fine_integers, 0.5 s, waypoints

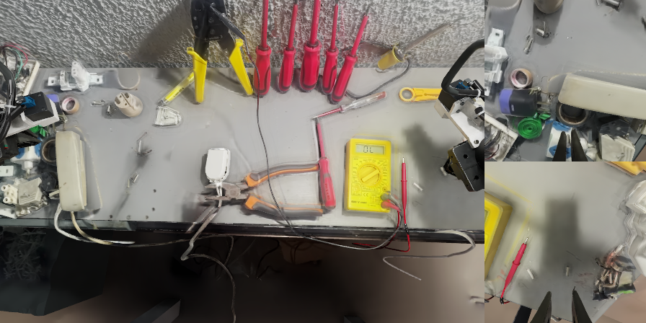R 411 -280 58, 8 4 -100, 48 -88 0, 18. L 401 416 80, 16 -20 -97, -90 -42 -6, 3. Camera 276 23 609, 21 7 -98, 8 -100 -5
41146,-28006,5849,-30244,-7722,-1328,1826,40126,41645,7994,25543,-16373,3818,336

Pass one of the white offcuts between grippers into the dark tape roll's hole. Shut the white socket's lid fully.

41234,-28655,4620,-30596,-7409,-982,1916,40125,41645,7994,25543,-16373,3818,0
